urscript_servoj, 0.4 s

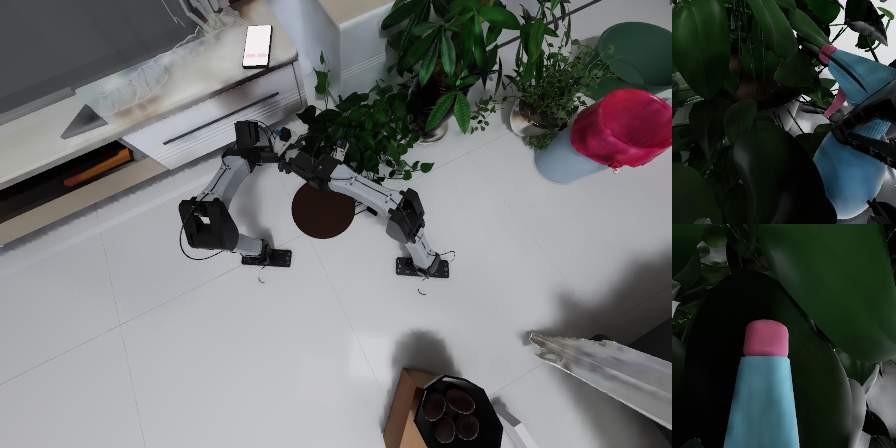R joints 61 125 118 -73 44 77, 325 32 169, 67 -23 -70, -34 -94 -2, 77. L joints 0 88 62 -26 61 47, 353 164 204, 30 -87 -38, -94 -33 1, 71. Camera -76 -12 882, 26 6 -97, 7 -100 -4
servoj([1.0613, 2.1796, 2.0634, -1.2744, 0.7745, 1.3461]) # right
rq_move(41) # right
servoj([0.0027, 1.5336, 1.0854, -0.4591, 1.0661, 0.8252]) # left
rq_move(59) # left

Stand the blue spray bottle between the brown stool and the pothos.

servoj([0.9924, 2.1210, 2.1522, -1.2483, 0.8337, 1.1194]) # right
servoj([0.0027, 1.5354, 1.0854, -0.4591, 1.0661, 0.8252]) # left
rq_move(56) # left
